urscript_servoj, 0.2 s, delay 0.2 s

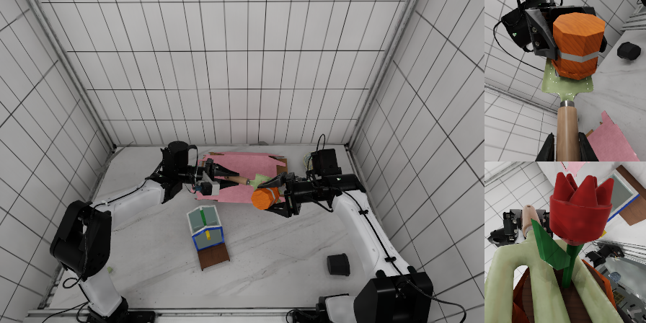R joints 6 76 70 -53 -64 68, 266 -123 293, 12 92 -37, -59 -24 -77, 62. L joints -26 103 72 14 66 72, 345 -33 270, -4 -100 -8, -55 9 -83, 23. Camera -130 -64 898, 66 1 -75, 0 -100 -1
servoj([0.1124, 1.3293, 1.2252, -0.9195, -1.1140, 1.1782]) # right
rq_move(83) # right
servoj([-0.4559, 1.7945, 1.2538, 0.2476, 1.1471, 1.2586]) # left
rq_move(192) # left

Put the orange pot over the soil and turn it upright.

servoj([0.1237, 1.2187, 1.1196, -0.7558, -0.9927, 0.9823]) # right
rq_move(196) # right
servoj([-0.4844, 1.7531, 1.1194, 0.6231, 1.0278, 1.3843]) # left
rq_move(255) # left
